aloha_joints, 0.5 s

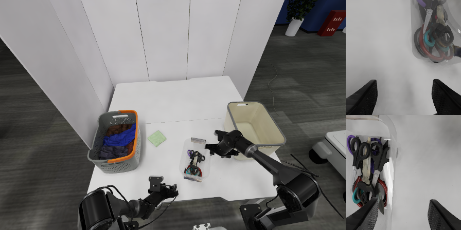R joints 25 89 -67 -1 61 41, 303 -175 184, 19 8 -98, -28 -95 -13, 54. L joints -63 87 -10 -29 -34 -23, 194 91 79, 58 -48 -65, -27 -87 40, 61. Camera -94 70 936, 69 -3 -73, -7 -100 -3
[-1.091, 1.520, -0.177, -0.504, -0.585, -0.395, 0.62, 0.443, 1.551, -1.171, -0.024, 1.061, 0.724, 0.54]

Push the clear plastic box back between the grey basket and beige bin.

[-1.390, 1.950, -0.302, -0.721, -1.068, -0.564, 0.62, 0.300, 1.287, -0.935, -0.059, 0.974, 0.460, 0.60]
